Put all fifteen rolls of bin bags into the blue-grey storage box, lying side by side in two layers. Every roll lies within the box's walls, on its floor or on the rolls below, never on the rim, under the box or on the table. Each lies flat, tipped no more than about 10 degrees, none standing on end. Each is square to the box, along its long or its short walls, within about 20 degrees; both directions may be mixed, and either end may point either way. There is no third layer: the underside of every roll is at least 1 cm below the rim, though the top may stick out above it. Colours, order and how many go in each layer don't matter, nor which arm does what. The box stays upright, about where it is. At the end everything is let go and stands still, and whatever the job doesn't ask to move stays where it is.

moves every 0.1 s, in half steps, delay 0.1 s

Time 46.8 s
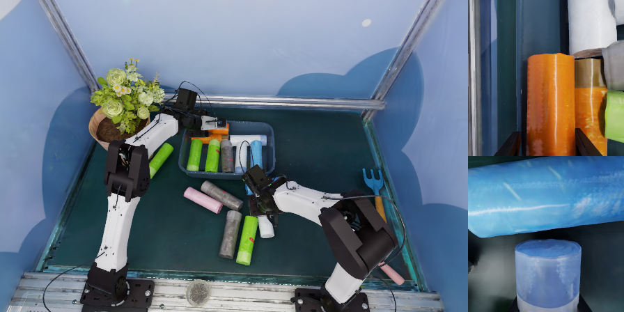C556 R522715342498597525600500510038 L477703422545576547496554416048

R487380525505470486491 L411406423490444495514
R479346559511448479491 L382370405491422490514
R472348600518428471490 L361388392491406488508
R481376611518416459490 L355424390491398486500
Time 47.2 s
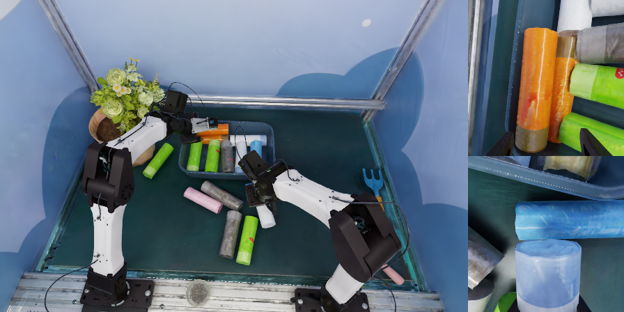C556 R519699348497596529597496524038 L465692409535579551516548414061

R487436625515410447490 L353488384487394483500
R492472639517408445490 L351530381483392481500
R485486653525406450490 L359556390487396483500
R478484664534402458490 L370560403495402482500
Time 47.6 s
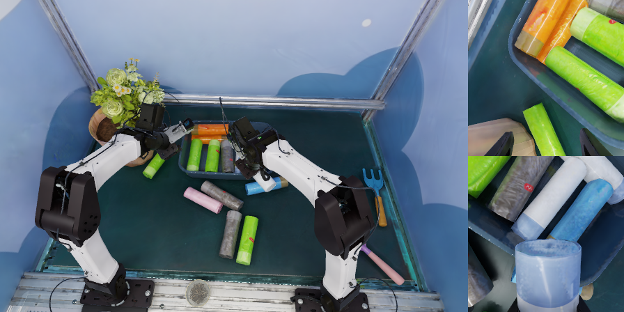C556 R513689370501593537576475560037 L444689390514581556558539429061

R466474676542402465490 L404546434501424488500
R457466687548400473490 L431530456506444492500
R452462677549406481490 L461506484510464495500
R450462663545410487490 L475494491510476497500
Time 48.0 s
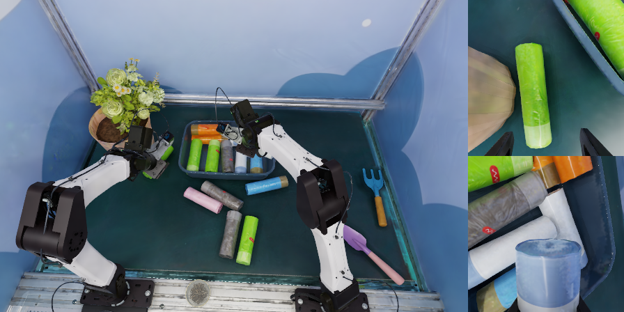C556 R511690396496587550537455581037 L431698379500584555581532450061

R455464619536430494490 L482490493508484500500
R459464581528448498490 L483492491504488502500
R466468538518466501490 L483494487502490504500
R469466520514478503490 L483496485502490504500
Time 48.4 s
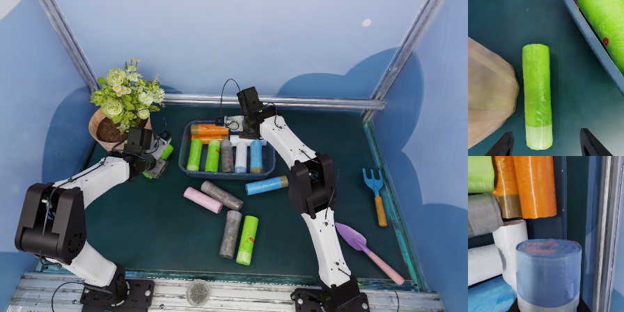C556 R508690414484580558508443582037 L430698380499582557584532455061

R477468515512488505490 L485498487500492504500
R481470515510492507490 L490500493
R483470515510496507490 L496502496
R483472515510496507490 L498504496
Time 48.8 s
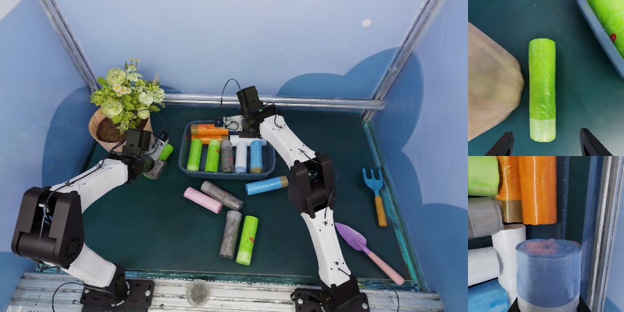C556 R506690414481580557503442581037 L429697379496581558585534459061

R485474513510498507490 L500504496
R488480509506498506490 L500504496
R492488504 L502504496
R496492500 L502504496
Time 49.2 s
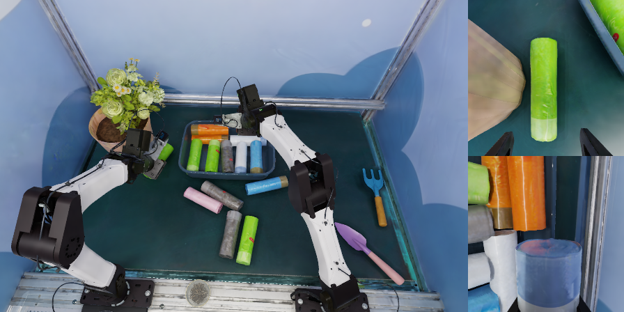C556 R505687416478577560503439579037 L428697379495581558585534460061

L502502496
R502506496
R502506498
R502506498
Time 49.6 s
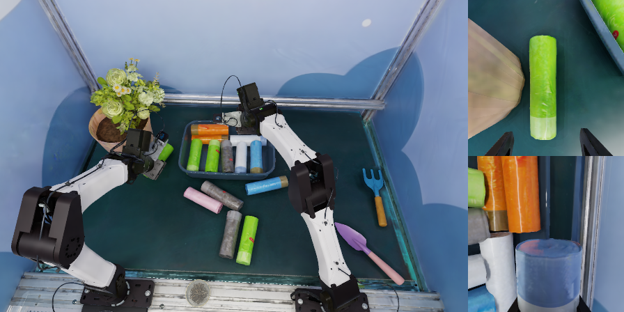C556 R504686417477576561504438578037 L428697378495582557585534459061

R502506496
R502506496
R502506498
R502506498
R502506498
R502506496
R502514502 L500506506
R502522506494502498490 L499512510
R505550516492502498490 L495534520
R506570528492502500490 L492554531
R508574532 L488576537
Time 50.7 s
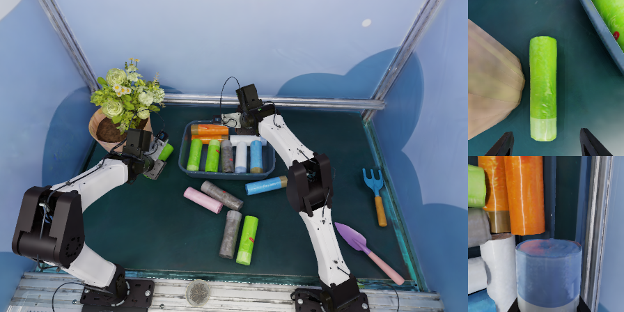C556 R504690417477578559503440580037 L428698379495581558585534460061

R510564535 L486582539
R508532534 L488570541
R502502532510500503490 L490558541506502500500
R498480528512500505490 L494540534506502500500
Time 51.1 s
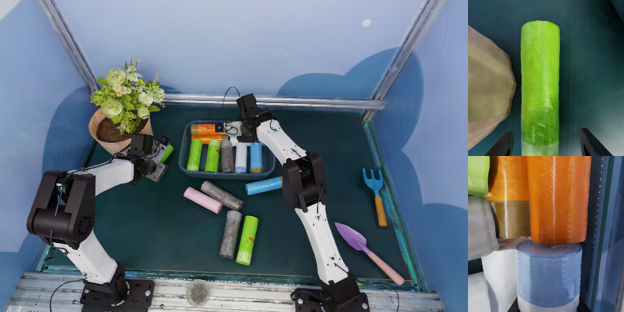C556 R505704419479581554503445583037 L426710383494583555585533460061

R499480522510500503490 L496528526506502500500
R501486516506500504490 L497518518
R503488516506500502490 L497514512
R503488516 L496516508
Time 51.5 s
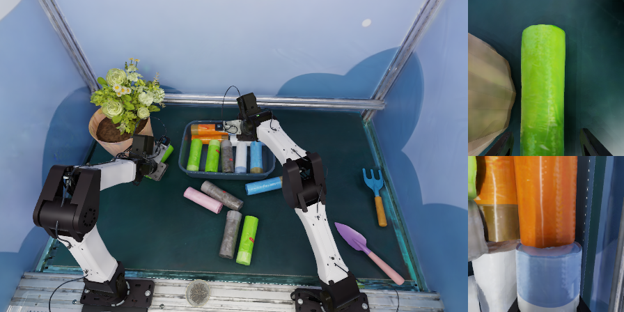C556 R505703421478580556503443582037 L426713386494581558586534461061

R503490514 L496518504
R505490510504500502514 L496520502498504500495
R504490506502500502510 L496520502498504500494
R521462481496496506506 L498514498498502500468
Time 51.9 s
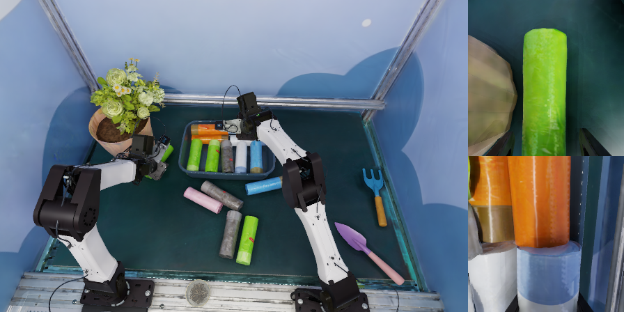C556 R505702422477579557503442582044 L425713386495581558585534461058

R535436454488492509500 L502502498498502500471
R562408404477484515515 L509462481500500500486
R582374369469478522515 L518432461498502498493
R589386338462472528508 L523394441498502500494
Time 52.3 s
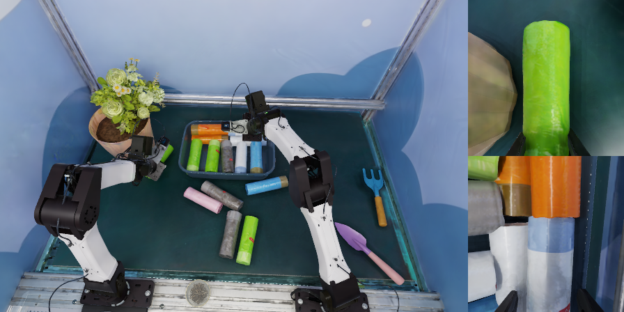C556 R512699415472582549503449586057 L424714385494582557585534460034

R584422325458468531500 L528362434502502498494
R577484309448466529500 L549362453502520496504
R570520300440464530500 L565376474498536496500
R566544298440466530500 L596410524494568496500
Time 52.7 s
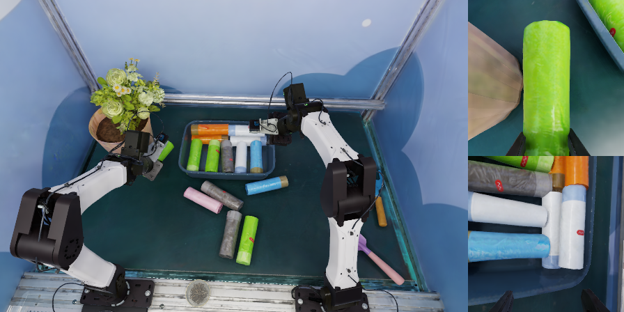C556 R529685395457584533499463593061 L429696378498581558583534455034

R568550298442468531500 L624436559492596496500
R557548314448472531500 L641466586490616497500
R546544333454474529500 L652490589488628497500
R521524373467480524500 L647500577488628497500
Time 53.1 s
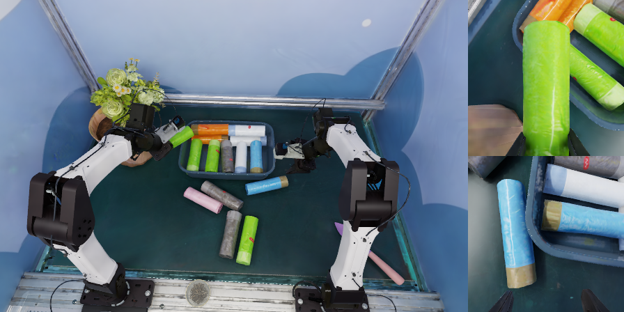C556 R544696371444583506492488599061 L445687392523583551558531424034

R502508402475484518500 L640498562490624495500
R488492431483488513500 L610494528490600495500
R485486445485492511500 L582496495488576497500
R483486447483494509500 L548496461486548497500
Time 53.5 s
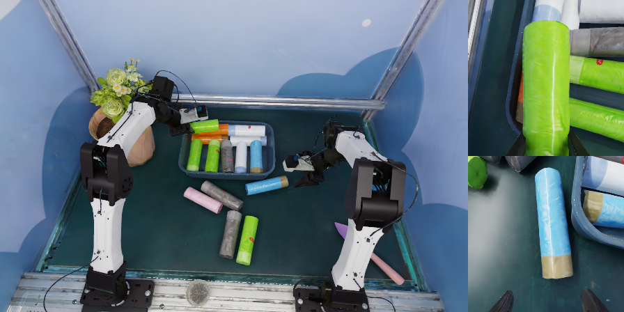C556 R548700363440580498486493599061 L463689410546583531511529405034

R483486449483496509500 L529490456488530497500
R483486449480498507500 L520488459490518497500
R483488451480498507500 L518482473494512494500
R487486455482500505500 L521480481496508494500
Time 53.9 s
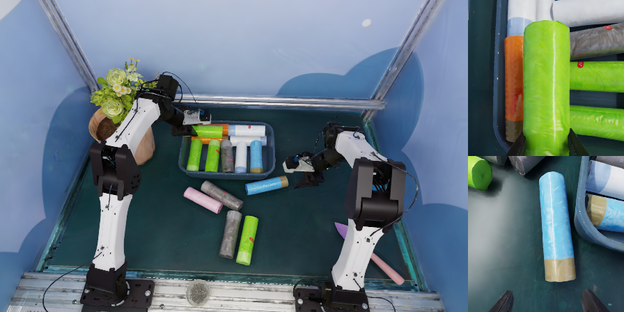C556 R547700362439579496485494599061 L465690407548585521498525403034

R492486468488500505500 L521480485498506494500
R495488480492500502500 L517486487498504494500
R495494490 L511496489496504496500
R498500494 L504496494
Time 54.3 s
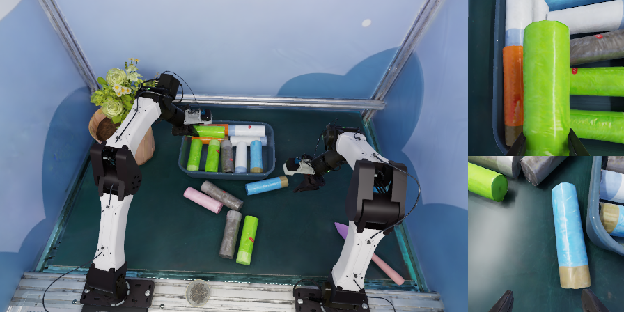C556 R546698357437577491485499599061 L467688405550584518495524403034

hold
hold
L498504502
L498504504
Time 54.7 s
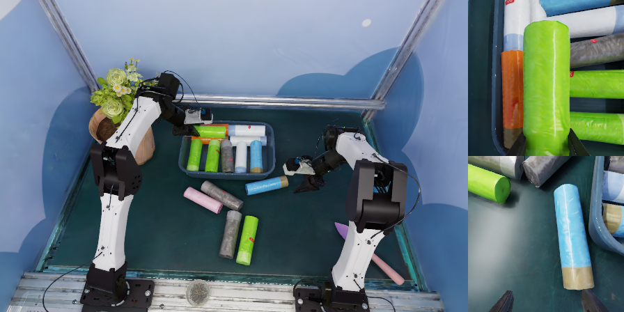C556 R546698357437577490485500599061 L468687404551584517495523403034

L498504504
hold
hold
hold
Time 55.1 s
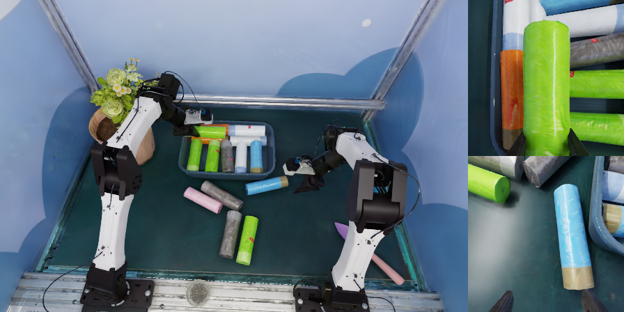C556 R546698357437577490485500599061 L468688405551584517495523403034

hold
R490506509502498500500 L500506502504500500500
R481512515502496500500 L500516504
R456542535502490500500 L500540508506500500500
R435572552500486500500 L501550514510500499500
R445596553500488500500 L501550518512498499500
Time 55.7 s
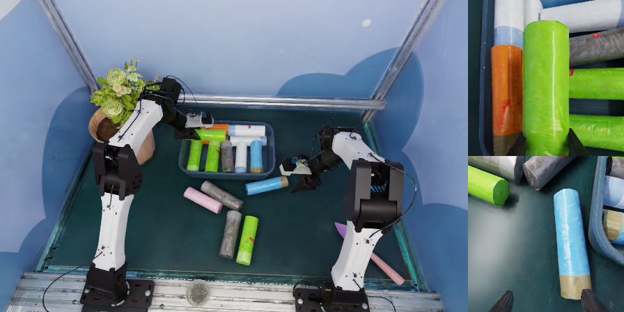C556 R542700358437577489481499598061 L468695404551585515495520402034

R462600542500494500500 L501536524516500499500
R488572529 L502510526518498497500
R499550520 L499500522516498499500
R501534512 L495496520514498503500
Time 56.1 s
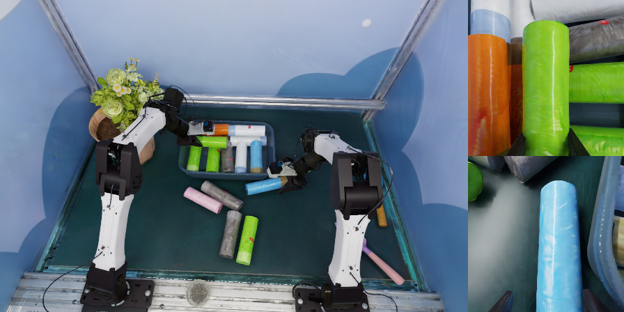C556 R536712363438577485476499597061 L469703405553584515494521402034

R500528506 L495494518512498503500
R502526504 L493494518512496503500
R502526502 L493494516510496505500
R502526500494500500494 L493494516510496505500
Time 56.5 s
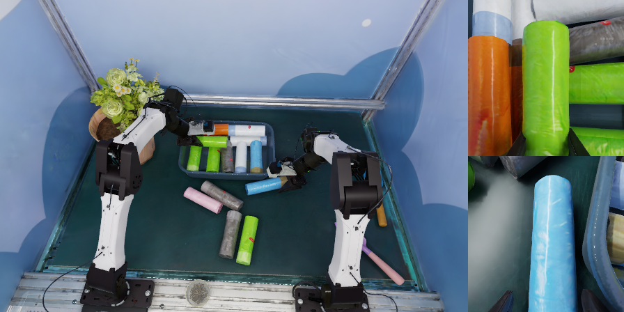C556 R536713364438577487476497597061 L469703405553583516494522403034

R500522500494500500494 L493496514510496505500
R502512496498500500469 L491494511508496506514
R502498496502500500472 L490492507506496506512
R507486478502500500486 L484462503504494504507
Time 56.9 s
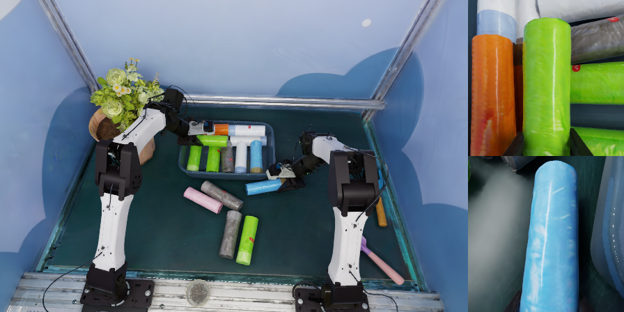C556 R536716364438577485476500597040 L469703407552583519494526403042

R510480461502500500492 L482432493500492502500
R512442459500500498493 L484394473496468502508
R510404469500500498493 L487360453492442504508
R504360508506502498490 L502368428488410505505
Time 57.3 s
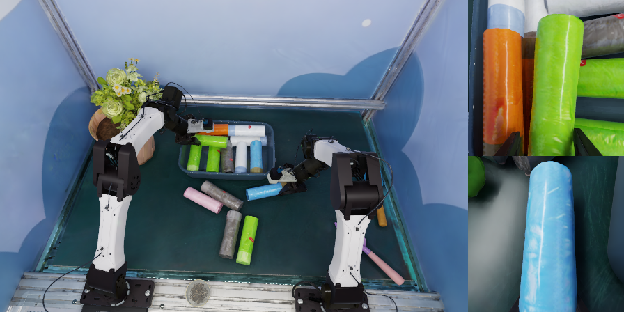C556 R536715359437576484477502597035 L466698407548585524501526404051

R498330532508506498490 L519398411482388505500
R481330581512516499504 L534456402474374502500
R464344602508526500500 L533494410472362500500
R451394621504534502500 L521514417470354498506
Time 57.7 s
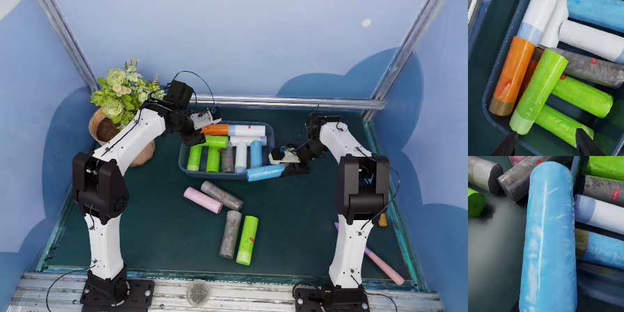C556 R535692370437578494481492598035 L473681393530587538543523413053

R439450628496536504500 L511510415472350498506
R446508609490534505500 L505502410474348496516
R458532597492532504500 L507498409476348493513
R476522562496524502500 L508516405473348492507
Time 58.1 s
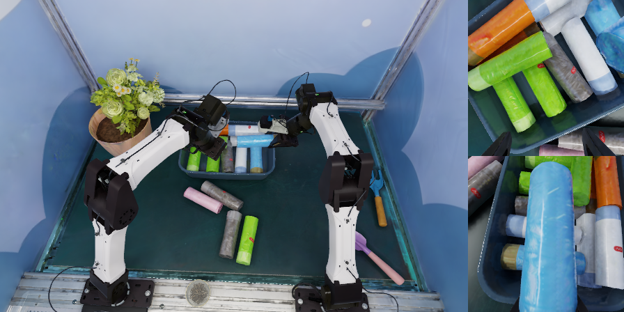C556 R527685391436577506497489599035 L482680380508592539588512454068

R485500545504516502500 L506540397470350494500
R492482531508508500500 L504566392467352492500
R495476524512504499500 L507580389471352492500
R495480518510502499500 L508584395477358489500
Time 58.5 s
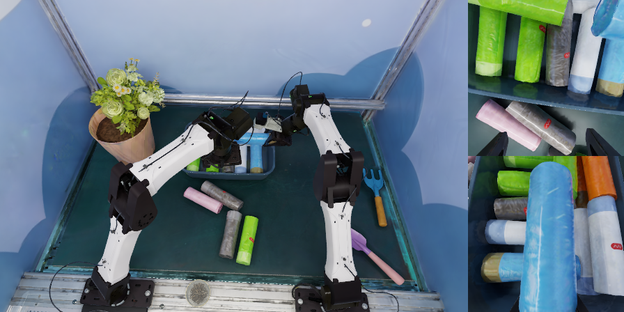C556 R525689396436577508505493600035 L490684367494596528598500519071

R497488510508500498500 L512590397479366489500
R497488510508500498500 L505578416482392493500
R497486510508500498500 L504560440488416495500
R497486510508500500500 L498538464492444498500
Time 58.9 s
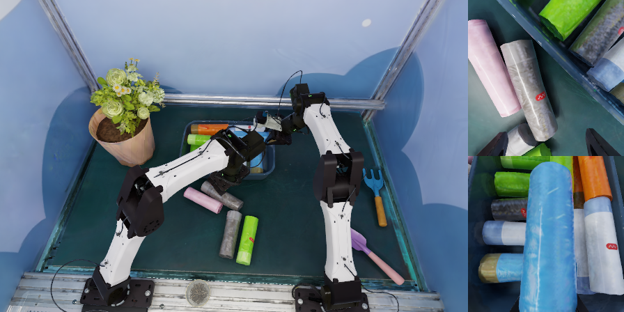C556 R525689396436577509506493600035 L494694353490598516573497569071

R496488508508500500500 L491526477492464504500
R500490506 L485518483492480506500
R500490504 L483516483490488509500
R500492500 L481516483491492511500
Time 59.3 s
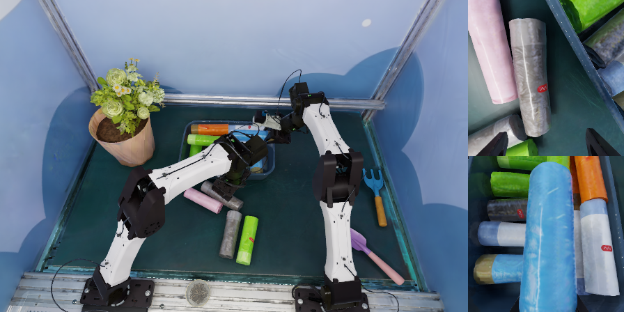C556 R524688397437577511505490599035 L496696352491599514560494580071

R500492498 L481516483491494513500
R500492498 L481516483491496513500
R500492496 L483512487493498510500
R500492496 L488504493496500506500
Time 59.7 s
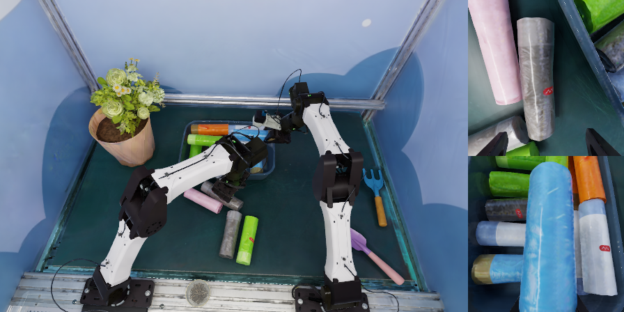C556 R524688398437577511505490599035 L494698350488599511557497582071

R500492496 L494496496
R500490498 L498496498
R500492498
R500494498
